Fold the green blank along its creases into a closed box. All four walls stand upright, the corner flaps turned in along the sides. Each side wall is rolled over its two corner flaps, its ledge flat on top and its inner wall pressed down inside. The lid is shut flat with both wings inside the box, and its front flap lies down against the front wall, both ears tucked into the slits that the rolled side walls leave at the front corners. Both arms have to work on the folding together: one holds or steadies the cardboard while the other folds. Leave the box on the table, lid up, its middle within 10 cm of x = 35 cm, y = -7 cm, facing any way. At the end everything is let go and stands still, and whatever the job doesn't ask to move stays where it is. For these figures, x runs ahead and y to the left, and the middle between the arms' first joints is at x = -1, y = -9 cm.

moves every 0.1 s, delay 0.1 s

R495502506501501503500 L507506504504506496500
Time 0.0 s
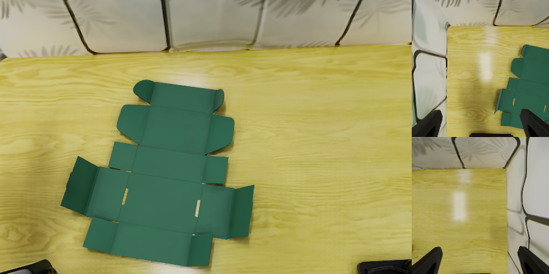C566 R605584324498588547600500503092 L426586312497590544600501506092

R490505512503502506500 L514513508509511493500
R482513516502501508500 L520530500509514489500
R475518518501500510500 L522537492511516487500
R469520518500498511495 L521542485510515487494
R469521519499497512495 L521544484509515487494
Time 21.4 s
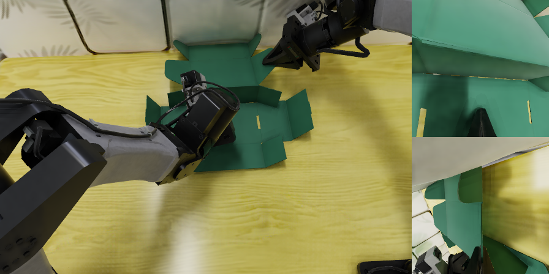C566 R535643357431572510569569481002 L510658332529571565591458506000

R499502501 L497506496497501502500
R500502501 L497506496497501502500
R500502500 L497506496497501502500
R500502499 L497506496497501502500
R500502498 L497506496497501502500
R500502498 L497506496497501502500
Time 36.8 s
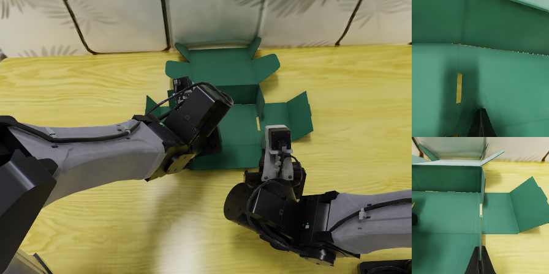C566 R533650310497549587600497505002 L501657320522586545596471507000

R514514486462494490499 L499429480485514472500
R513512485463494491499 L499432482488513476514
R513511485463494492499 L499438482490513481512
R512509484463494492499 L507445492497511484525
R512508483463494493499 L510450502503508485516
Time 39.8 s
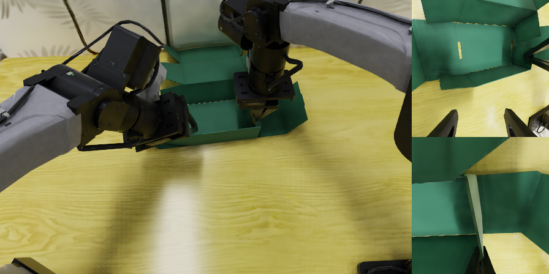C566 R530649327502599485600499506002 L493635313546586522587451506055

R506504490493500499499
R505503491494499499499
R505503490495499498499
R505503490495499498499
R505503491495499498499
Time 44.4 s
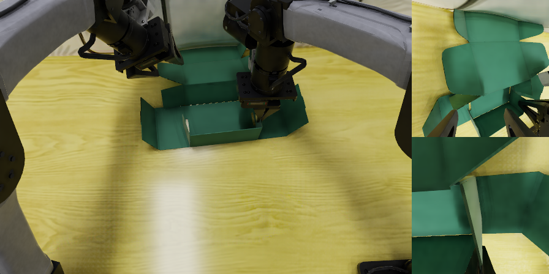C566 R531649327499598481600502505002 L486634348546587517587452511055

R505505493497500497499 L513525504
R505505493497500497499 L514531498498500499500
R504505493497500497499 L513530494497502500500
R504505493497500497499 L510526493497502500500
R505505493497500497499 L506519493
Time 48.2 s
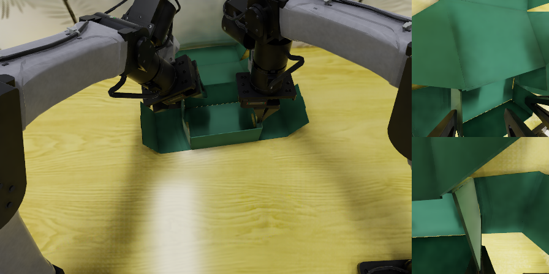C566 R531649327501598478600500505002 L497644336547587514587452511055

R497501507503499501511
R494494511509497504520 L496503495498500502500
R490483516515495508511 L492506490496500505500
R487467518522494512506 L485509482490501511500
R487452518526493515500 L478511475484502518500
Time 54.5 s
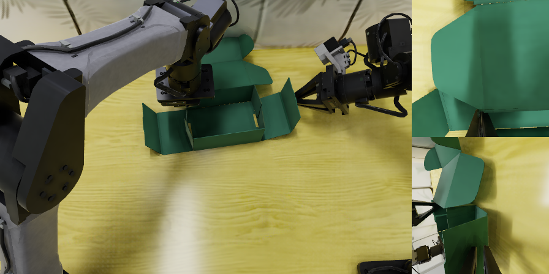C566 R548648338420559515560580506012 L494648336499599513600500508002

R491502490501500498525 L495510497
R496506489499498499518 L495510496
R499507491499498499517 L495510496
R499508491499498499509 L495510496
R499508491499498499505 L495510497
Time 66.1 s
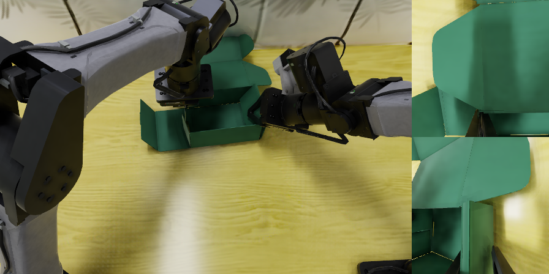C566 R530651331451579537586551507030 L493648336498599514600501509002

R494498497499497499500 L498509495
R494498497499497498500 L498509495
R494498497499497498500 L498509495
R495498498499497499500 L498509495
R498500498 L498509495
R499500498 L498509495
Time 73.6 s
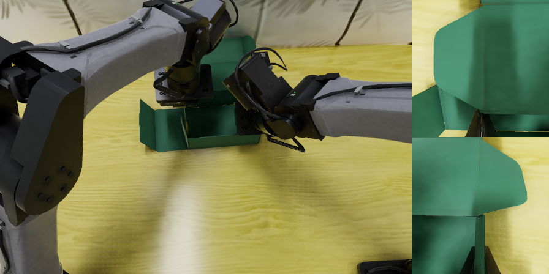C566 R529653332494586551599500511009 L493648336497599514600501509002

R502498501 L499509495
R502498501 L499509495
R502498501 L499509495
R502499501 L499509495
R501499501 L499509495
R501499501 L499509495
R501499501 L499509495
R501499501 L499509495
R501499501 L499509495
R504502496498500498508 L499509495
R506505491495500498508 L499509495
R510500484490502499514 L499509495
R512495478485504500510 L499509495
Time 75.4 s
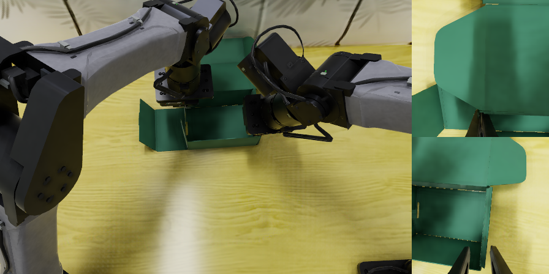C566 R530641324481592536598514516026 L493648336497599514600501509002

R506486521490493533500 L499509495
R510491517489492532495 L499509495
R510490517490492532495 L499509495
R508491520492492533491 L499509495
R507495522494491533494 L498509495
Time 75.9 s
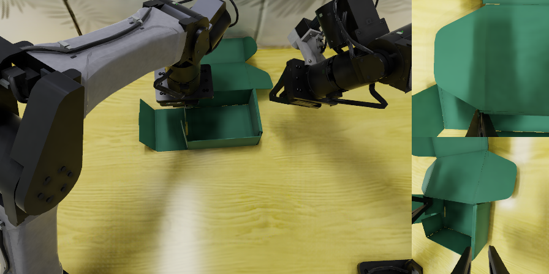C566 R538634332449583523586549513020 L493648336497599514600501509002

R506505522492490532492 L499509495
R506516521489490531494 L499509495
R508522521487491529495 L498509495
R510517526489493529500 L499509495
R510512531494496524500 L499509495
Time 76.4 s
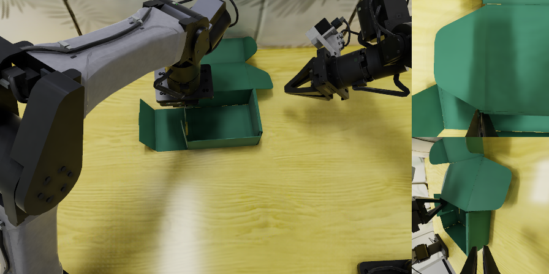C566 R544639339424564509565575508008 L493648336497599514600501509002

R511513531495499519500 L498509495
R506517527497502511500 L499509495
R502520525498505505500 L499509495
R496525520498505503493 L499509495
R492529519498504503493 L498509495
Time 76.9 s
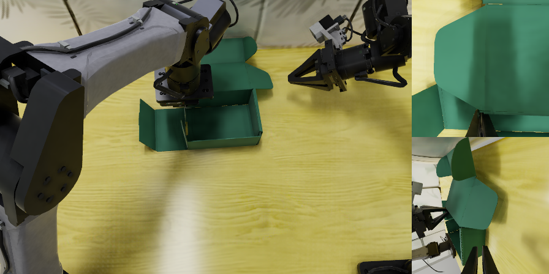C566 R547643348417554508555583507004 L493648336497599514600501509002

R492532514497503503500 L498509495
R491533507495501502500 L498509495
R494526502495501502500 L499509495
R498522499494501502500 L499509495
R500520500494501502500 L498509495
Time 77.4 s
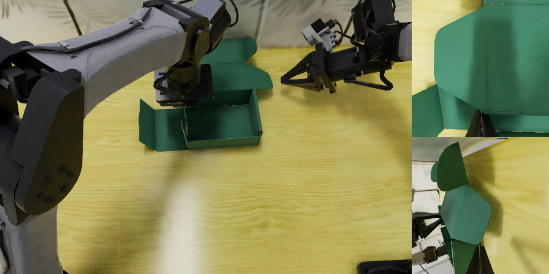C566 R545648350416554508554584507000 L493648336497599514600501509002

R501520500494502502500 L498509495
R501520500494502502500 L499509495
R501519500494502502500 L499509495
R501519500494502502500 L499509495
R501520500494502502500 L499509495
R501517500495501502500 L499509495
R501511499496501502500 L499509495
R501502500 L499509495
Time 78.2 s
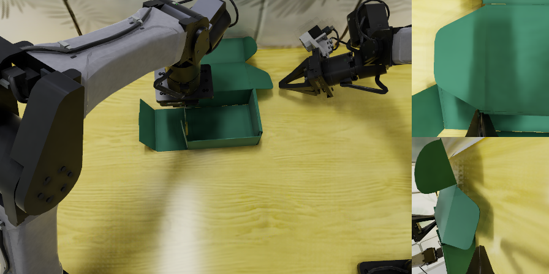C566 R544653350416554507554584502000 L493648336497599514600501509002

R500498500 L499509495
R499497500 L499509495
L499509495
L499509495
L499509495
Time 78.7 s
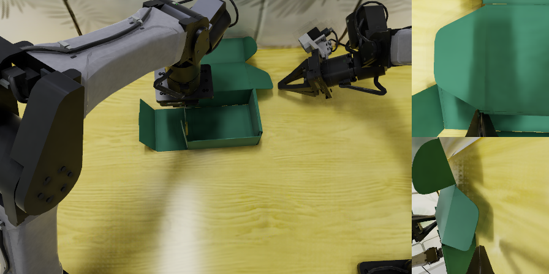C566 R544653350415553507553585502000 L493648336497599514600501509002

L499509495
R500502503502500499500 L499509495
R499504506503501500500 L498509495
R497508506503502500500 L498509495
R497512504 L499509495
R494512502500502499500 L499509495
R491510501499502498500 L499509495
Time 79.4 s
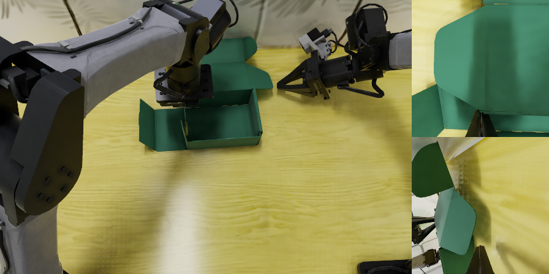C566 R544655350415552509552585502000 L493648336497599514600501509002

R489506499499500498500 L499509495
R488506496 L499509495
R492507494499499498500 L499509495
R497508492498499497500 L498509495
R500504494497499497500 L499509495
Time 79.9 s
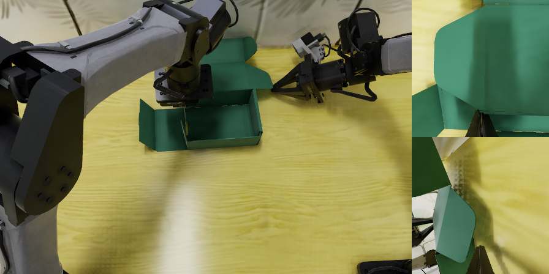C566 R541656349414551507551586500000 L493648336497599514600501509002

R501499496496499497500 L499509495
R500493499496500497500 L499509495
R499485504496500497500 L499509495
R496478510499501497500 L499509495
R493474514500502497500 L499509496
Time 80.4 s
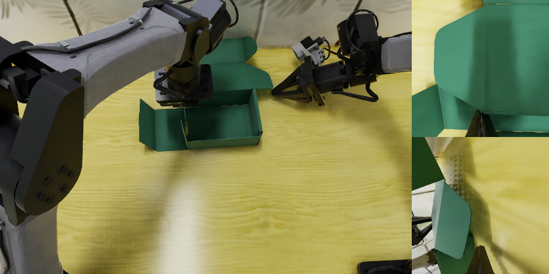C566 R541656348415552505552585496000 L493648336497599514600501509002

R490473512501502497500 L499509495
R487471512502501497500 L499509495
R483469513504501497500 L499509495
R481466515506501497500 L499509495
R480467516507502497500 L499509495
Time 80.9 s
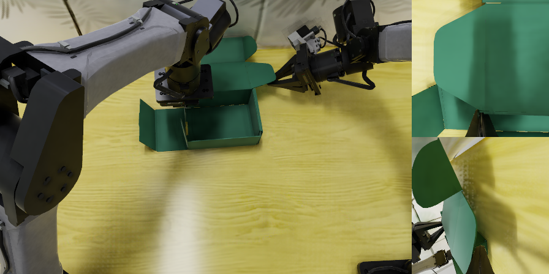C566 R537651351415552504552585494000 L493648336497599514600501509002

R480466517508503498500 L499509495
R478468516509503498500 L498509495
R476469515510502498500 L499509495
R478472514510501499500 L499509495
R481473512510500499500 L499509495
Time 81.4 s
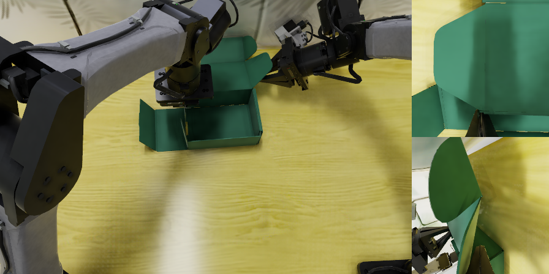C566 R529648351415553503553585493000 L493648336497599514600501509002

R488476509510499499500 L499509495
R492478505510497500500 L499509495
R499476498510496500500 L499509495
R506475492510495500500 L499509495
R518471491512497500500 L499509495
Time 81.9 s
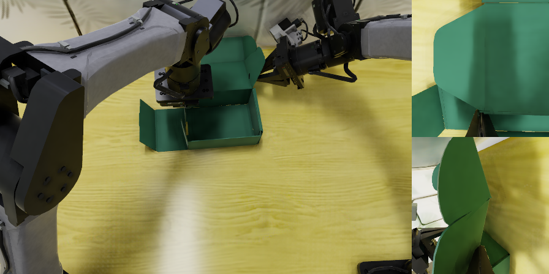C566 R528647351415553503553585496000 L493648336497599514600501509002

R529469492513500500500 L499509495
R530472492514507499500 L499509495
R527475492514513498500 L499509495
R517480483515515497500 L499509495
R512481483516517497500 L499509495
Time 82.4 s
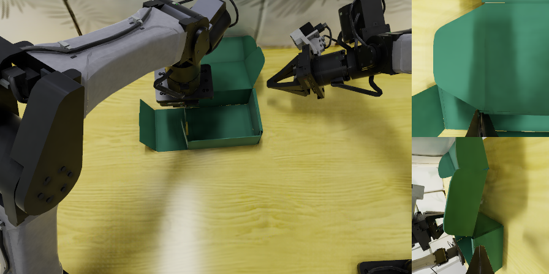C566 R536643342416553510553585499000 L493648336497599514600501509002

R509484480516517496500 L499509495
R506485477515516496500 L499509495
R506485480516518496500 L499509495
R508485484517521496500 L499509495
R500484490518523497500 L499509495
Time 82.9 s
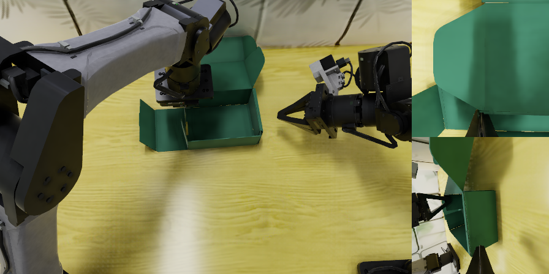C566 R540644324421556527557582496000 L493648336497599514600501509002

R492482494520525499500 L499509495
R477486497518519500500 L499509495
R469489499515514501500 L499509495
R469491505511508501500 L499509495
R472496507507503500500 L499509495
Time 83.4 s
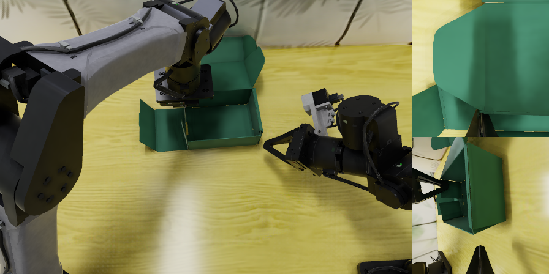C566 R531646311427556539561579499000 L493648336497599514600501509002

R484497509505502499500 L498509495
R489491511506501500500 L499509495
R491482515508502502500 L499509495
R492482516509503502500 L499509495
R493482516509503502500 L499509495
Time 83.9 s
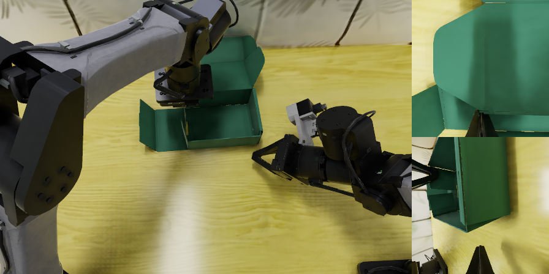C566 R527651308428560535563577498000 L493648336497599514600501509002

R493482516509503502500 L499509495
R493482516509503502500 L498509495
R493483516509503502500 L499509495
R494484515508503502500 L499509495
R496488511506502501500 L498509495
R499493507504501500500 L498509495
R500496503 L499509495
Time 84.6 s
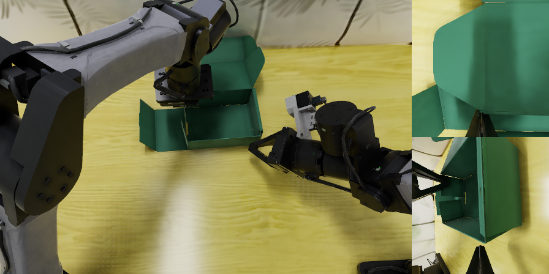C566 R526647311428557540562578501000 L493648336497599514600501509002

R500498501 L499509495
R500498500 L499508496
R500498500 L499509495
R500498500 L499508495
R500498500 L498509496
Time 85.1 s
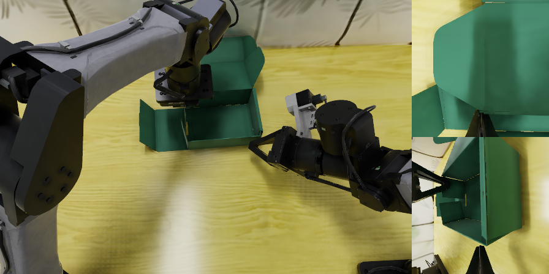C566 R526647312428556541563578503000 L493648336497599514600501509002

R500498500 L499509495
L499509495
L499509495
L499509495
L499509495
L499509496
L499509496
R501500505502504499500 L499508495
R501499511504508498500 L499509495
R497499510505508497500 L499509495
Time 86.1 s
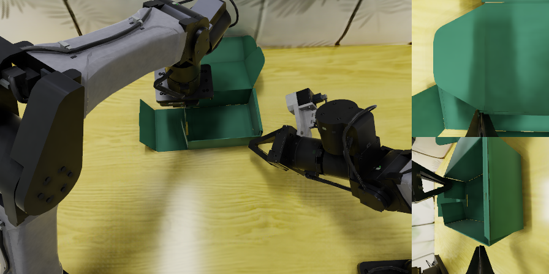C566 R526646312429556542563578503000 L493648336497599514600501509002

R492498508505507497500 L499509495
R490501506503503499500 L499509495
R491504505500500499500 L498509495
R495508505 L499509495
R497509505 L499509495
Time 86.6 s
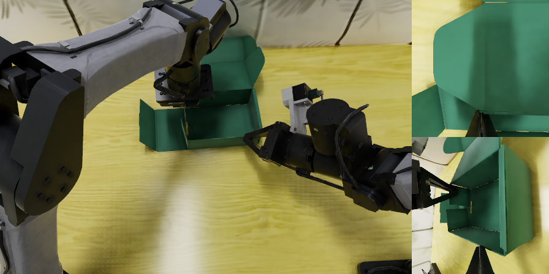C566 R523644315431555547564576506000 L493648336497599514600501509002

R500510503497500499500 L499509495
R501511502497501499500 L499509495
R501511500497501499500 L499509496
R501510500 L499509496
R501510501 L499509495
R501510500 L499508495
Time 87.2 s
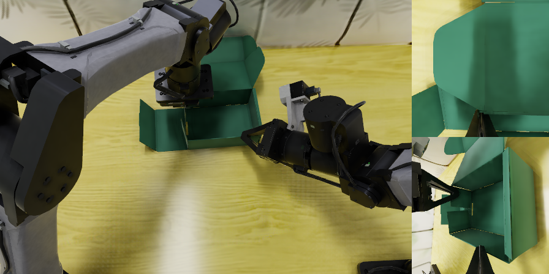C566 R522644315431555547564576506000 L493648336497599514600501509002

R501509500 L499509495
R502509499 L499509496
R503508498497500498500 L499509495
R503508497497500498500 L499509495
R503508497497500498500 L499509495
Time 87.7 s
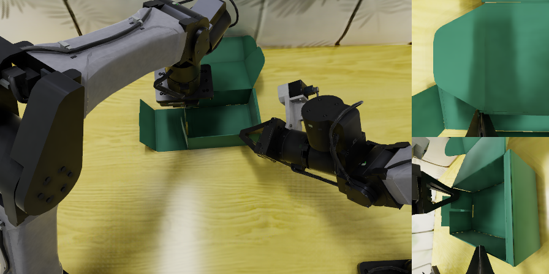C566 R521644316431554548564577506000 L493648336497599514600501509002

R503508497497500498500 L499508496
R503508497497500498500 L499509495
R503508496497500498500 L499509496
R503507496498500498500 L499509495
R503507496498500498500 L499509495
R503507496498499498500 L499509496
R503507496498500498500 L499509496
R503507496498500498500 L498509495
R503507496 L499509495
R503507497 L499509496
R503506497 L499509495
R503506497 L499509495
R507510479494494496500 L499509496
R512514461490487494500 L499509496
R522506454486479498500 L499509495
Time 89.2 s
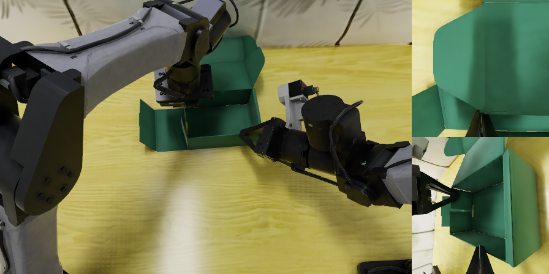C566 R521644315430554546563577505000 L493648336497599514600501509002

R532496456484473503500 L498509495
R530476487489477510500 L499508496
R518455513499479517500 L498508495
R506456533503482517500 L499508496
R499460547506483516500 L499508496
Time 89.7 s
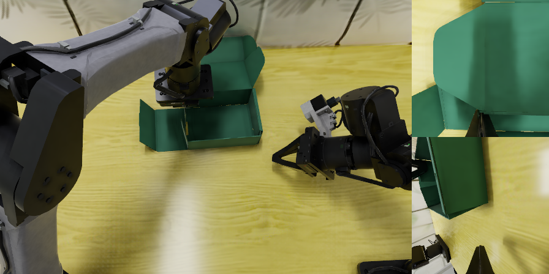C566 R537649308425564518564577493000 L493648336497599515600501509002

R499470551504484513500 L499508496
R501474551503486512500 L499508496
R500475553505488510500 L499508496
R499478555505490508500 L499508496
R495481557506491506500 L499508496
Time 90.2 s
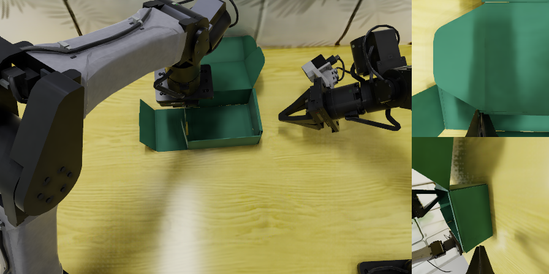C566 R541646328418557506557582491000 L493648336497599515600501509002

R492484559507492505500 L499508496
R491484554509494505500 L499508496
R492484548510495505500 L499508496
R494481537511498505500 L499508496
R494478531513500505500 L499508496
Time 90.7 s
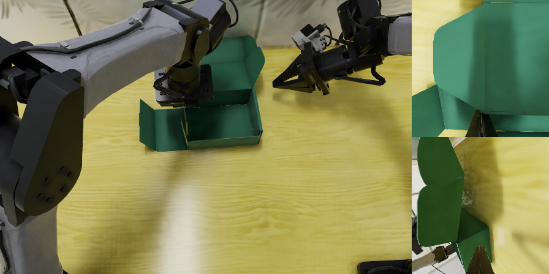C566 R540648348418557501557582493000 L493648336497599515600501509002

R492477523512501505500 L499508496
R489477523512501505500 L499508496
R484476523512501505500 L499508496
R479475523513501504500 L499508496
R476475522513501504500 L499508496
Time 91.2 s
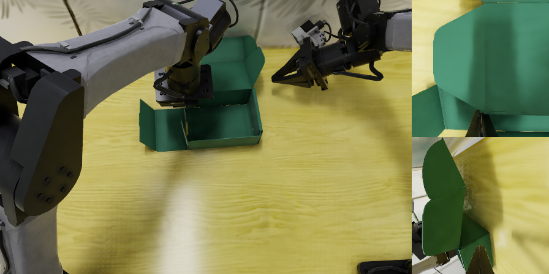C566 R540648350418557503556582490000 L493648336497599515600501509002

R472475520513500504500 L499508496
R472474519514499503500 L499508496
R473473520514500503500 L499508496
R474472522515500503500 L499508496
R473471524515500504500 L499508496
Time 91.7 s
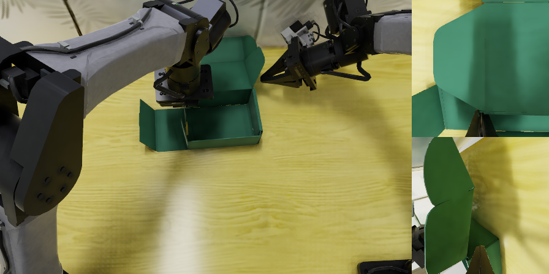C566 R533647350418557502556582489000 L493648336497599515600501509002

R472472523516500504500 L499508496
R471474522516499505500 L499508496
R474477518515498505500 L499508496
R476479516514498505500 L499508496
R480479515513497505500 L499508496
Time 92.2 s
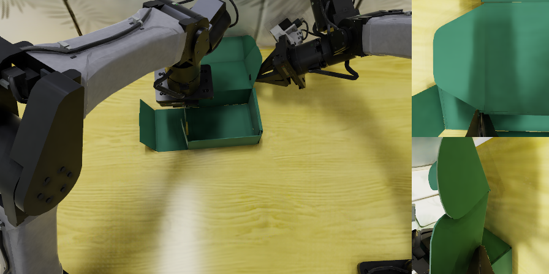C566 R528646350418557503557582490000 L493648336497599515600501509002

R481479513513497505500 L499508496
R481478513514496505500 L499508496
R481478513514496505500 L499508496
R481478513514496505500 L499508496
R481477513514496505500 L499508496
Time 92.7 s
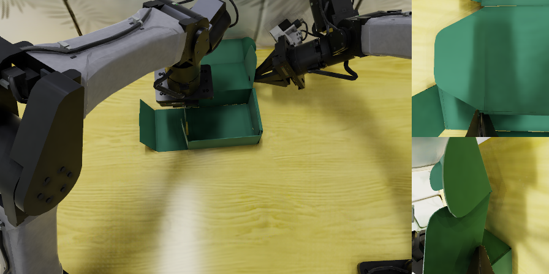C566 R528647350418557503557582490000 L493648336497599515600501509002

R481478513514496505500 L499508496
R482478513513496505500 L499508496
R483479510512496506500 L499508496
R486481507509496507500 L499508496
R491485505507497506500 L499508496
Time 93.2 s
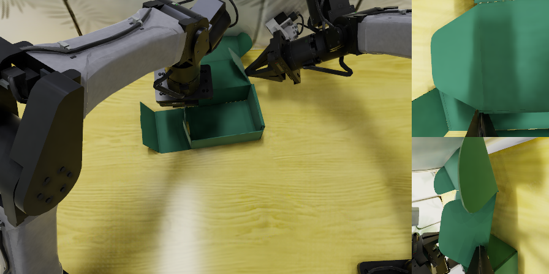C566 R524645352418557505557582497000 L493648336497599515600502509002

R501490508504500504500 L499508496
R506493509503502501500 L499508496
R507496507 L499508496
R506498504 L499508496
R506498504 L499508496
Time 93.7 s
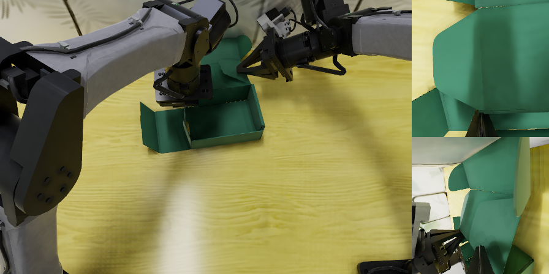C566 R521642352415553504553585502000 L493648336497599515600502509002

R505498503 L499508496
R503498501 L499508496
R501498500 L499508496
L499508496
L499508496
L499508496
L499508496
L499508496
L499508496
L499508496
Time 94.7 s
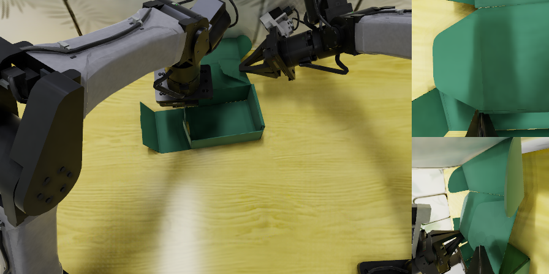C566 R522642353415553506553585502000 L493648336497599515600502509002

L499508496
L499508496
R501502499 L499508496
R501502499 L499508496
R506498487498494501500 L499508496
R512495475497489501500 L499508496
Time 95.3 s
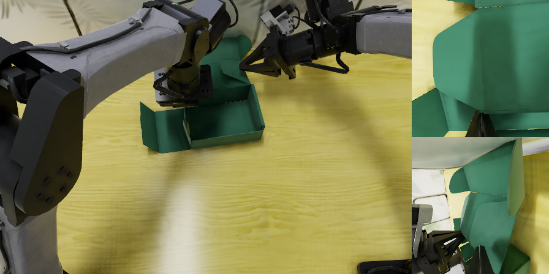C566 R522641353416554506554584503000 L493648336497599515600502509002

R516488471498488502500 L499508496
R517482470499490505500 L499508496
R511484468500493507500 L499508496
R506491463500495508500 L499508496
R503502458496497506500 L499508496
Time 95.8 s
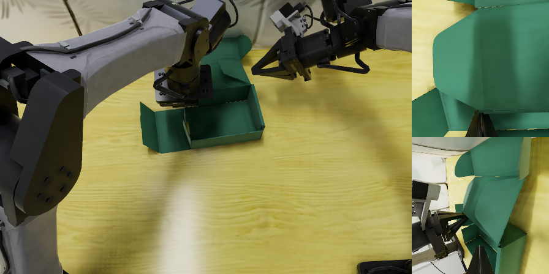C566 R528636345415553501553584509000 L493648336497599514600502509002

R501506459496498505500 L499508496
R498508466497499504500 L499508496
R495509471497500503500 L499508496
R492507479497498503500 L499508496
R492505484497497503500 L499508496
